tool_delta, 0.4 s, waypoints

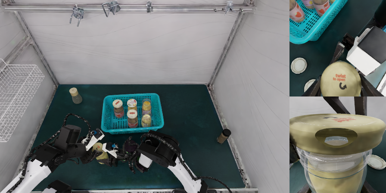R -218 827 315, -99 10 4, 4 2 100, 56. L -219 747 313, 48 78 40, 63 1 -78, 55. Camera 895, 1 76 65, 100 -1 0

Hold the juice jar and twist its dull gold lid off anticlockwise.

R498500499496499499536 L506495469495513500483
